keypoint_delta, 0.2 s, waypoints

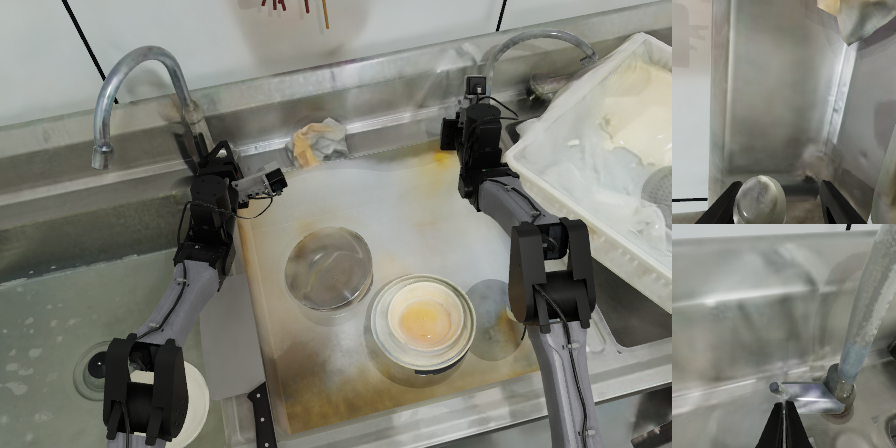R 232 844 794, 2 29 96, 100 -1 -2, 3. L -220 844 688, 0 12 99, 16 98 -12, 57. Camera 988, -2 84 54, 100 2 0

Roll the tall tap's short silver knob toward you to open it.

R500500500496500500505500500 L498528487498504497500514502
